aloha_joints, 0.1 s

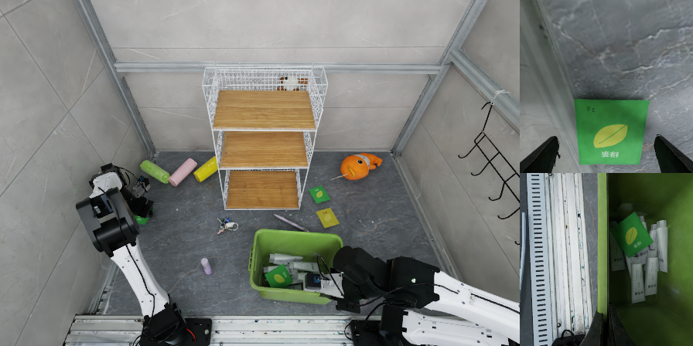R joints 66 48 46 -58 -6 -19, 70 -105 160, 11 50 -86, 99 -8 8, 3. L joints 32 130 102 -56 5 45, 396 531 21, 13 -4 -99, -24 -97 0, 87. Camera -129 59 883, 65 1 -76, 1 -100 0
[0.550, 2.268, 1.778, -0.985, 0.087, 0.789, 0.99, 1.146, 0.834, 0.799, -1.012, -0.102, -0.340, 0.03]

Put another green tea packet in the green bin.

[0.542, 2.279, 1.748, -0.948, 0.087, 0.789, 1.00, 1.146, 0.834, 0.799, -1.012, -0.102, -0.340, 0.00]
